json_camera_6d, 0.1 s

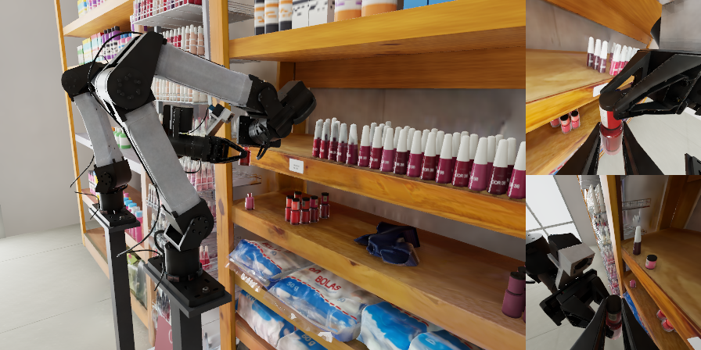R -38 -95 927, -37 3 93, 93 5 37, 20. L -48 -52 937, 97 16 -19, -19 3 -98, 28. Camera 379, 0 -97 -23
{"right": {"position": [-0.038, -0.095, 0.927], "rotation": [0.040, -0.998, 0.047, 0.928, 0.054, 0.368], "gripper": 0.020}, "left": {"position": [-0.048, -0.052, 0.937], "rotation": [0.153, -0.987, -0.056, -0.193, 0.026, -0.981], "gripper": 0.028}}

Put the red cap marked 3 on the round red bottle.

{"right": {"position": [-0.037, -0.094, 0.927], "rotation": [0.034, -0.998, 0.052, 0.931, 0.051, 0.363], "gripper": 0.037}, "left": {"position": [-0.048, -0.056, 0.935], "rotation": [0.133, -0.990, -0.053, -0.194, 0.026, -0.981], "gripper": 0.015}}
